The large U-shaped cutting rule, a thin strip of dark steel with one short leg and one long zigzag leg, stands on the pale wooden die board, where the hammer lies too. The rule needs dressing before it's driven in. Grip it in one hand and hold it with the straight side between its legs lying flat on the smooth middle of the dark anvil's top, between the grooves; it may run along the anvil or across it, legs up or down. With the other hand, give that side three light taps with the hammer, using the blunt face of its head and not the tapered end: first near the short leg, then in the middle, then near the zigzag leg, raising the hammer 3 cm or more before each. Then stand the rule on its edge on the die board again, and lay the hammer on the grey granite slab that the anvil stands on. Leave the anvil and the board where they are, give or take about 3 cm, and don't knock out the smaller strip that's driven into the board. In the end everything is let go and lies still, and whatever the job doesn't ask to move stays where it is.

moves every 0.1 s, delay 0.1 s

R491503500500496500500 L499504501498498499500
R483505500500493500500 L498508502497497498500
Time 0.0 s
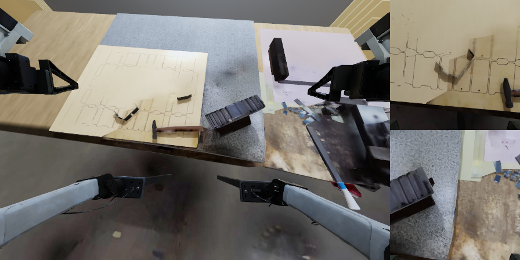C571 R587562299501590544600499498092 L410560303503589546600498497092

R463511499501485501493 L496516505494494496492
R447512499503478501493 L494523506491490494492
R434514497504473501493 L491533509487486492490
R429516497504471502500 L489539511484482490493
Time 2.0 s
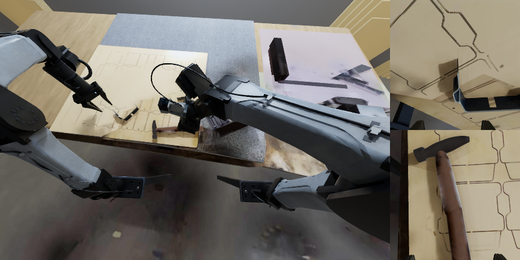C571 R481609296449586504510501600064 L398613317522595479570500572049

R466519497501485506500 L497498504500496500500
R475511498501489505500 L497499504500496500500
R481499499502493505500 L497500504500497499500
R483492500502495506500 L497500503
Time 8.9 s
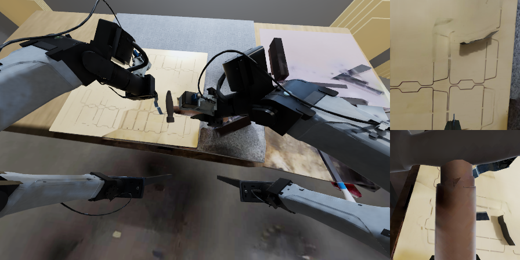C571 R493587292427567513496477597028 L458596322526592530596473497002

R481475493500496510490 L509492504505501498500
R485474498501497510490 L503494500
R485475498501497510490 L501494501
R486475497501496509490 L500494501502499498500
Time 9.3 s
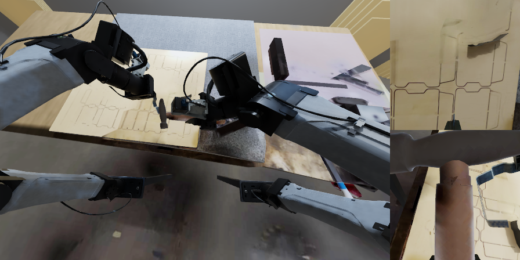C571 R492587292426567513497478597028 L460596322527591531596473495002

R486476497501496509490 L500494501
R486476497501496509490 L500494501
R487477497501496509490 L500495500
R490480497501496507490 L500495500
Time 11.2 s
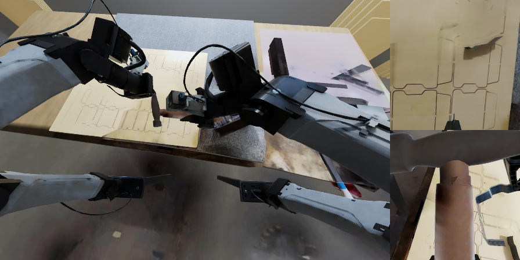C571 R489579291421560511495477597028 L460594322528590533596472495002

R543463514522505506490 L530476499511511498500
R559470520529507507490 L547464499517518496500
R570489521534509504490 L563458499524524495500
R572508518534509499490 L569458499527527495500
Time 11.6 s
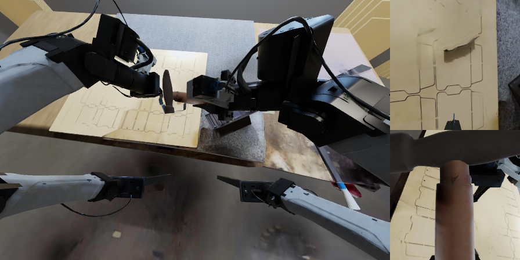C571 R505562297416541535509446584028 L474588322538584540592469477002

R572519519534509494490 L572465498528528495500
R572521520535510491490 L571471497528528496500
R571521519536510487490 L571478496529527497500
R570523518535511484490 L573489494528527498500
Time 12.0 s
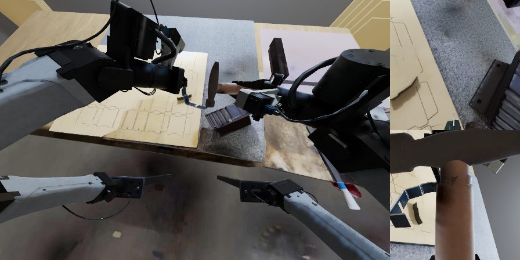C571 R531561304424521562518415550028 L499573321560561551576474441002

R566525517532511481490 L573503494527526499500
R563528516529512480490 L572515494526526501500
R555530514523511481490 L566523493523523502500
R549532513518511482490 L562527493522522501500
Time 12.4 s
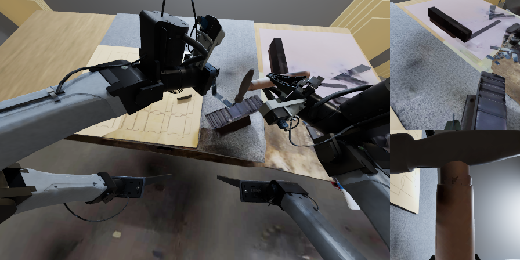C571 R552561310438502578505400507028 L524568321578538550556492418002

R536539511510508487490 L548532494518517501500
R528544510504507491490 L537536494513513502500
R517544507498505495490 L521537495507508504500
R512540506495504498490 L512536496503505505500
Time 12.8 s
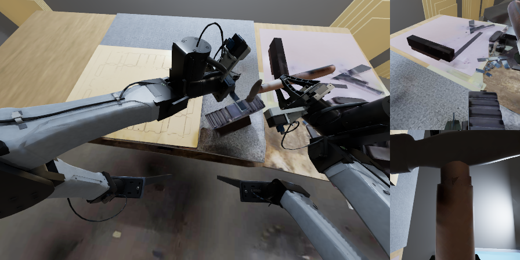C571 R561566312442497581492401490028 L537572320586526544544505410002

R509531505494504500490 L507529497501503505500
R509526505493504502490 L505523497500503505500
R509523504493505502490 L505520497500502504500
R509523504493505502490 L505520497500502504500
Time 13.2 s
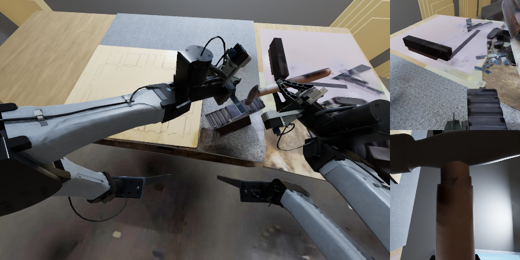C571 R561568312441497581490401489028 L537575320586526543543507410002

R509523504493505502490 L505520498499502504500
R509522504493505502490 L505520498499502504500
R508518504494504502490 L504517498499501503500
R507511504496503501490 L502510498
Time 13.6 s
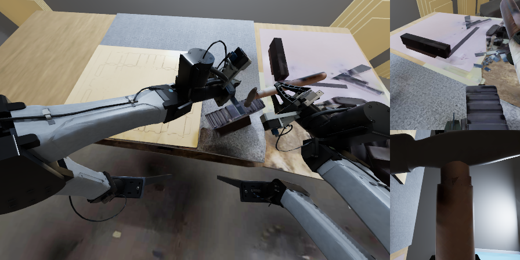C571 R561572312442500582492401494028 L538579319586529542542507409002

R505506503498503501490 L501504499
R503503502
R501502501
hold
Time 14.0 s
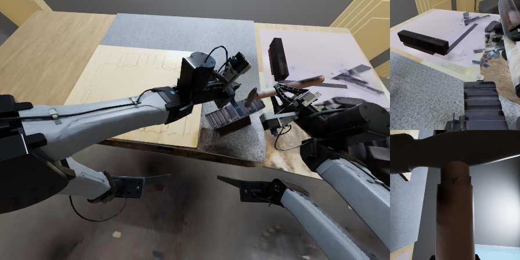C571 R563574313444501583492400496028 L539580319586529541541507409002

hold
hold
hold
L498502500
L497505500
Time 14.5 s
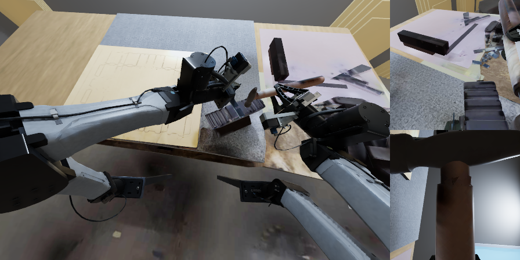C571 R563574313445501583492400496028 L539580319586529541541507409002

L496510499500501500500
L495513499
L495515499
L496517500
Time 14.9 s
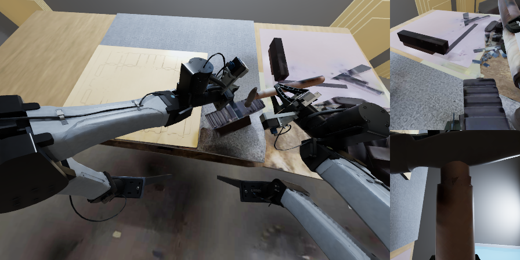C571 R563574313445501583492400496028 L538583318587528541541508409002

L497513500
L497511501
L497512501
L497512501
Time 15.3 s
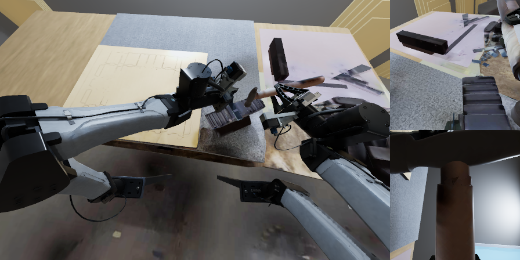C571 R563574313445501583492400496028 L538584318587526541540508409002

L497512501
L497512501
L497512501
L498511500
L498511500
L498511500
L498510500
L498510500
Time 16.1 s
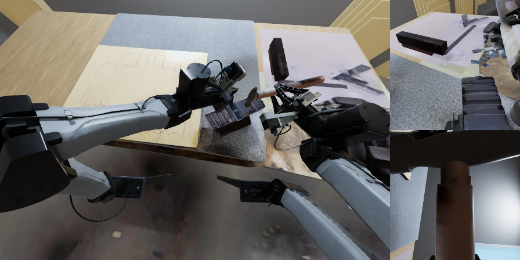C571 R563574313445501583492400496028 L538584318588526541540508409002

R499504496 L498510501
R497509492 L499510501
R497511490500499500490 L499509501
R497507489 L499509501
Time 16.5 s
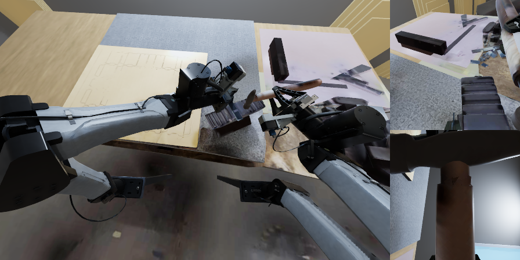C571 R563578312445502583493400497028 L538584318588526540540508409002

R497516491 L499509500
R498529493 L499509500
R500543495 L499509501
R500551496495499502490 L499509501
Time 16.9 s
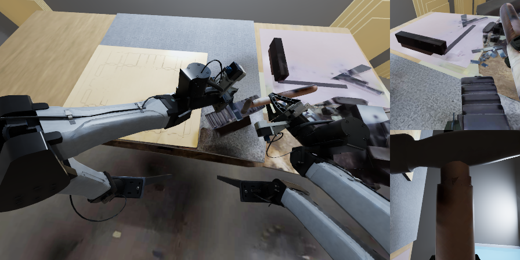C571 R562585309445498583491401492028 L538584318588526540540508409002

R500533497496499502490 L499509501
R501517498495499502490 L499509501
R498493504496499500490 L499509500
R496474511497500499490 L499509501
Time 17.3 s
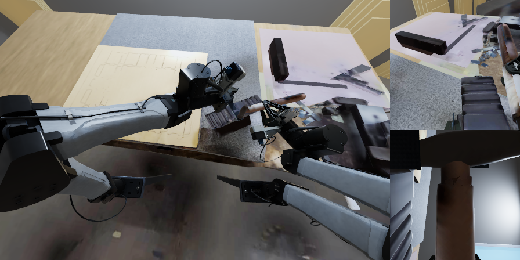C571 R562591310445502583496400500028 L538584318588526540540508409002

R494457514502499497490 L499509501
R494441517508499495490 L499509500
R496452516509501496490 L499509501
R497469514508501496490 L499509501
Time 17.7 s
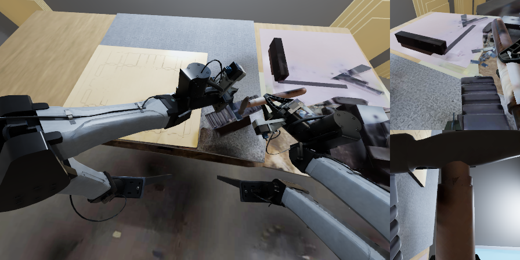C571 R560581313443503582495400500028 L538584318588526540540508409002

R498500508505501497490 L499509501
R500519505505501497490 L499509500
R500535501502501498490 L499509500
R499550498497500500490 L499509500
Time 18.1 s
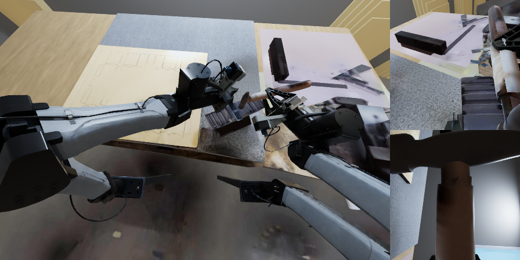C571 R560584315444498583493400493028 L538584318588526540540508409002

R499534498 L499509501
R499517499497500499490 L499509500
R498491503 L499509500
R497473507 L499509500
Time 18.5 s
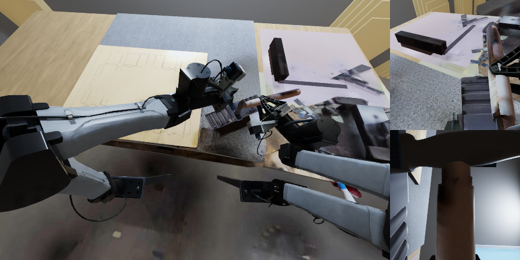C571 R560591315444502583496400500028 L538584318588526540540507409002

R494456513502500497490 L499509500
R492441519509499496490 L499509501
R494450520510500496490 L499509500
R496469516508501497490 L499509500
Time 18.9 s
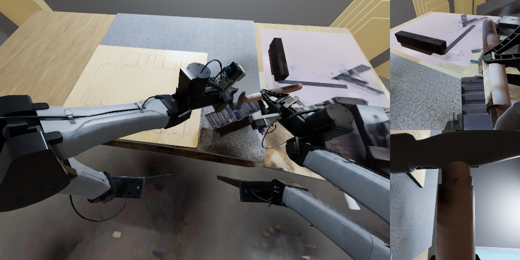C571 R558581318443503582495400500028 L538584318588526540540507409002

R498500507505501497490 L499509500
R499520503504501498490 L499509501
R500536499 L499509501
R500550497497501499490 L499509500
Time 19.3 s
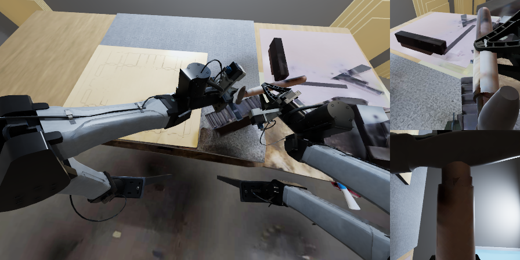C571 R558584320444498583494400493028 L538584318588526540540507409002

R500534498497500499490 L499509500
R500516500 L499509500
R501491500 L499509500
R502475501 L499508500
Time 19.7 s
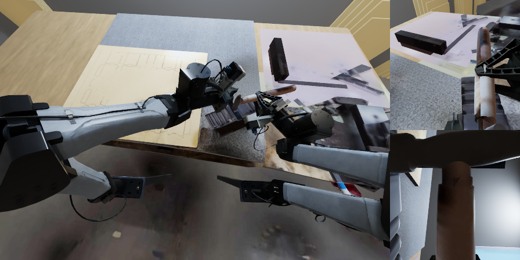C571 R558591319444500583496400497028 L538584318588526540540507409002

R508461498502500497490 L499508500
R515448498508500496490 L499508500
R522447500510499496490 L499508500
R524455500509498496490 L499508500
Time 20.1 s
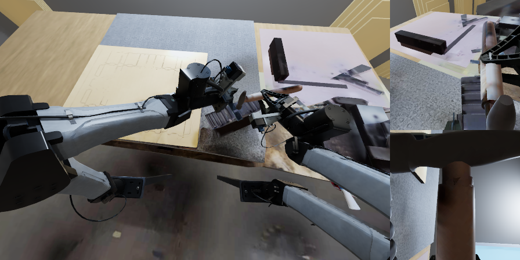C571 R564582318447503585496400501028 L538584318588526540540507409002

R514469500507497496490 L499508500
R504477499506496496490 L499508500
R498480499506496496490 L499508500
R499481501506497497490 L499508500
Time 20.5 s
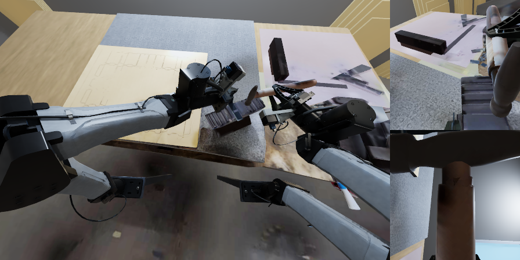C571 R566580318445503584495400501028 L538584318588526540540507409002

R500480501506498497490 L499508500
R501481502506498497490 L499508500
R501484501505499497490 L499508500
R500491500503499498490 L499508500
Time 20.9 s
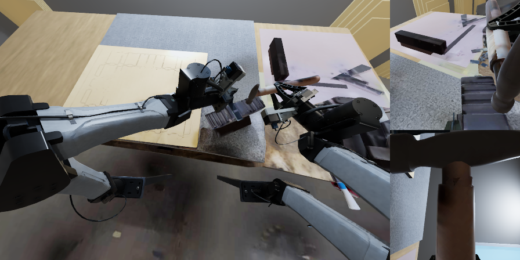C571 R566576318444501583493400496028 L538584318588526540540507409002

R500497500 L499508500
L499508500
L499508500
L499508500
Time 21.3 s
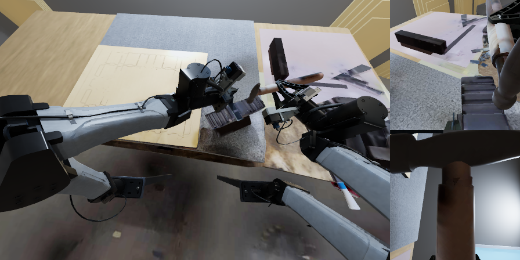C571 R566575318443500582492400495028 L538584318588526540540507409002

R500496502498501501490 L499502500
R499491503497501502490 L499495500
R497484507493502503490 L493479501499498502500
R495478510491503504490 L487464501497497503500
R491477517486504506490 L468458502492490504500
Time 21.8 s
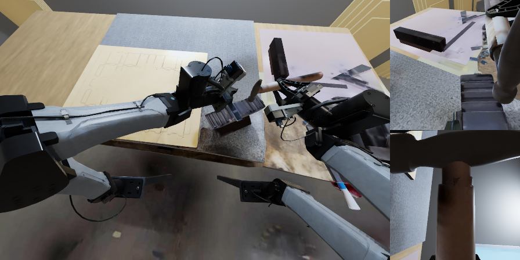C571 R566573320444507582496400506028 L536584317586533539539505408002

R489479521482505507490 L452452506489484504500
R489489525477507508490 L436454510485476503500
R490498529474509508490 L428455514484470502500
R490512532471509507490 L424459516484467500500
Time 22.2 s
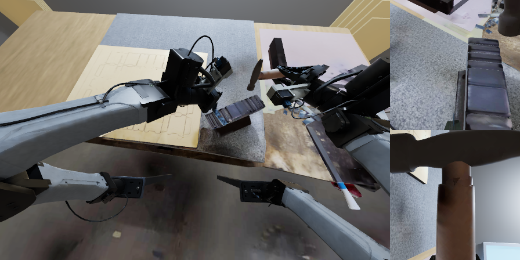C571 R562568326446524581503405531028 L517586315571559540554492416002

R490519533470510505490 L424462516484466499500
R489524532470509503490 L424465516485465498500
R488525531471509502490 L426464515486464497500
R488529531471509500490 L429463516488464496500
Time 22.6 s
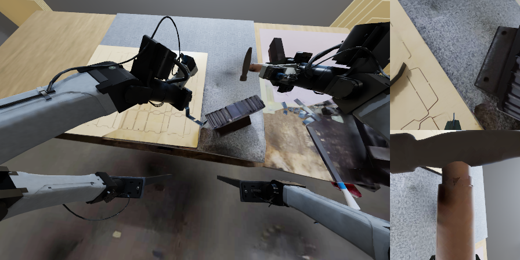C571 R558576336452554569510425566028 L486594315543583536583480447002

R487533531470508498490 L431463517490464496500
R486538530471507496490 L432466518491465496500
R486541530472506495490 L432470517491465496500
R485545528473506493490 L432475518491465496500
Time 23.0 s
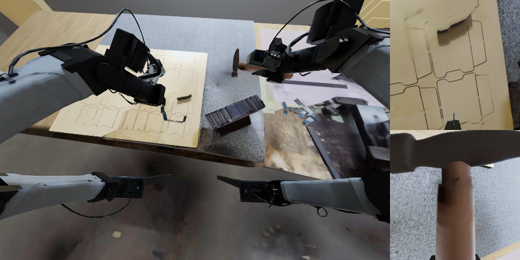C571 R555586344458575551512448585028 L463597315527593526596478481002

R485548527474505492490 L433481518490466497500
R486551523477504492490 L435489518488467497500
R487553521479503492490 L435496518488468498500
R488553516482502492490 L435499518488468498500
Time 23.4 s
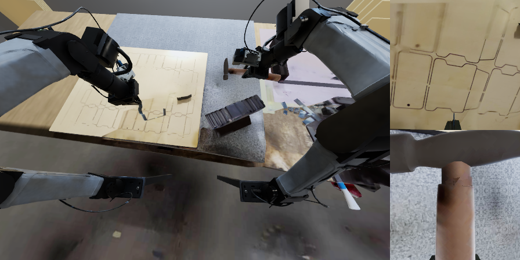C571 R552601352468590530512473595028 L439602315517598508596481522002

R488552513485501493490 L435500518489469499500
R489548508488500495490 L435504518489470500500
R490545505491500496490 L435507518489471501500
R492540501493500498490 L440510518491473502500
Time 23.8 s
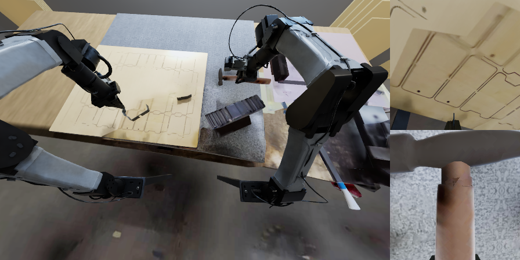C571 R551615357474595519512484598028 L416611315519597486583491555002

R491538499494499498490 L444512518492476503500
R491534499496499499490 L456512518496481504500
R490535496496499500490 L464513518500485505500
R491534492495499500490 L476510517504490505500
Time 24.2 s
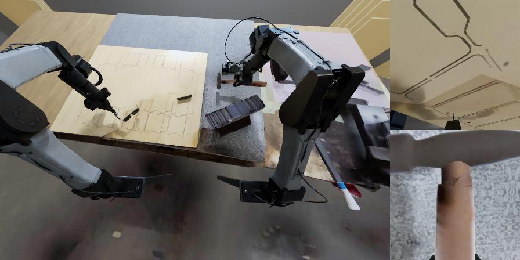C571 R551622360476595520512482598028 L402623314526593473569501572002

R491536487492499500490 L482507519507493506500
R491532487492499500490 L487501518507496506500
R491529487493499500490 L490498513506497506500
R491526487493498500490 L491495511506497505500
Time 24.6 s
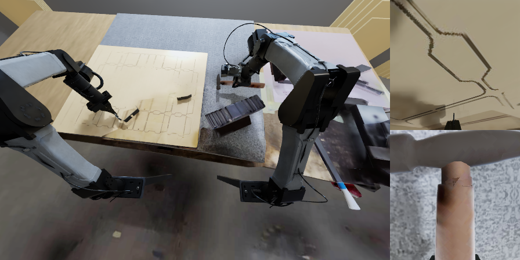C571 R551625360476595519513483598028 L401627316526593475568501574002

R491524486493498500490 L491492511506497505500
R491523487494498500490 L491490512506497505500
R491522487494498500490 L491489512506497505500
R491522487493498500490 L491490512506497506500
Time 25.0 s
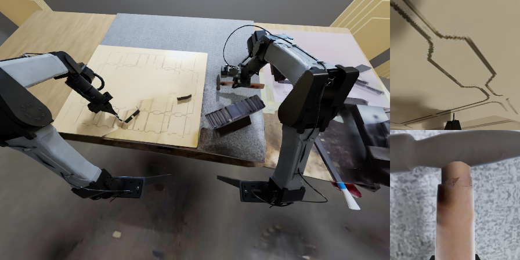C571 R551627359476596518512485598028 L401627316526593475568501574002

R492516490495499501490 L490490513506497506500
R495512493496499501490 L491489511505497505500
R498506495 L493489510505498504500
R499502499 L494490509505499503500
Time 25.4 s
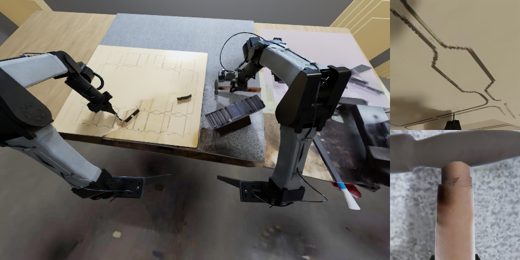C571 R549631357477596514511488599028 L399627317524594476566502575002

L497491506504500502500
L498491504503500501500
L499492503503500501500
L499494503
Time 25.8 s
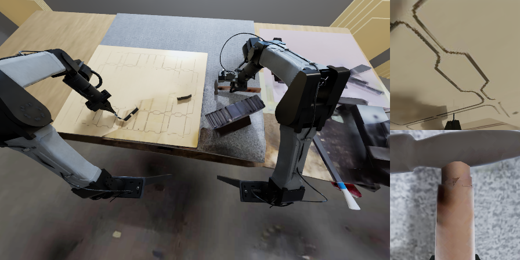C571 R549631357476596514511489599028 L398625319522595479566501576002

L500497501
hold
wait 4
R501502500 L501506500
R501504500 L501512500
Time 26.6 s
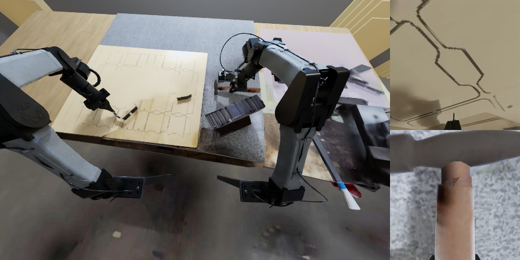C571 R549631357475596513511489599028 L398625319522596481565500576002

R501506500 L501514498
R501507500 L503515493497500499500
R500503502501500500540 L504513490495500498540
R500500502501500500540 L503511490495500498540
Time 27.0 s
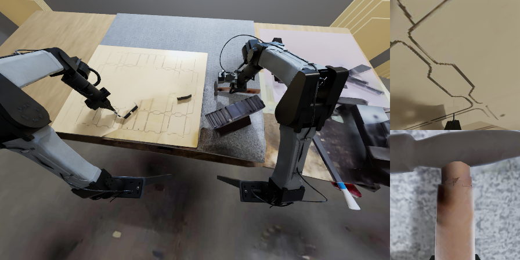C571 R549632356475596512511490599036 L398626321521596484565498576017

R501498502501500499537 L503509491495500498524
R502498503501501499509 L503508491496500498500
R503493503 L503503492496500498500
R503488503 L503498492496500498500
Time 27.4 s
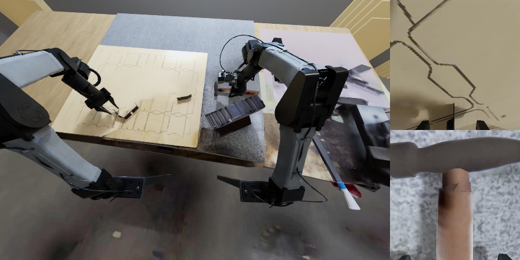C571 R548632356474596512511491599073 L397626321521596484565498576041

R503474504502500498500 L503485492496500499500
R503461506504500498500 L502472495
R502454509505500498500 L501463500
R502451508505500498500 L501459502
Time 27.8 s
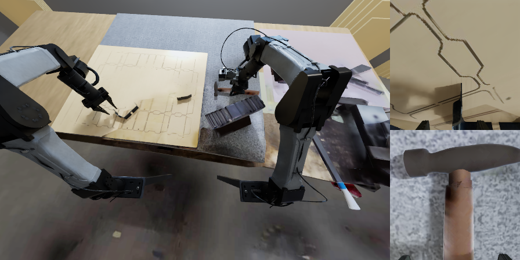C571 R548625354474596509511494599073 L398619319522595479565501576041

R502458510506500498500 L501467501
R502471508505500498500 L501477500
R503488505503500498500 L501489499
R503497504 L501496499
